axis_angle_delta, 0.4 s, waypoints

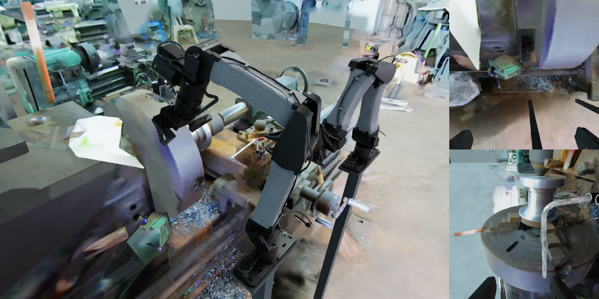R 219 18 1225, 98 10 -15, -15 0 -99, 49. L 275 356 1385, 44 0 -90, -1 -100 -1, 92. Camera -275 763 1787, 57 -60 -56, -73 -68 0

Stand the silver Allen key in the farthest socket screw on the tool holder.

right position: 0.0 -0.1 0.2; rotation: 0.87 -0.27 -0.41 0.3; gripper: 5.0
left position: 0.0 0.0 0.0
